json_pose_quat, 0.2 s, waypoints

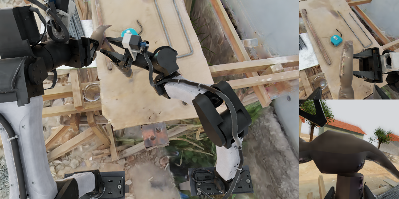R 393 146 322, 24 91 34, 93 -31 19, 34. L 335 182 417, 72 -36 -59, -34 -93 15, 63. Camera -22 23 872, 39 0 -92, -4 -100 -1
{"right": {"position": [0.393, 0.146, 0.322], "rotation": [0.432, -0.418, -0.397, -0.694], "gripper": 0.034}, "left": {"position": [0.335, 0.182, 0.417], "rotation": [0.144, 0.884, -0.123, 0.427], "gripper": 0.063}}

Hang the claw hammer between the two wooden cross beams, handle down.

{"right": {"position": [0.391, 0.145, 0.324], "rotation": [0.433, -0.415, -0.399, -0.693], "gripper": 0.000}, "left": {"rotation": [0.143, 0.884, -0.123, 0.427], "gripper": 0.062}}
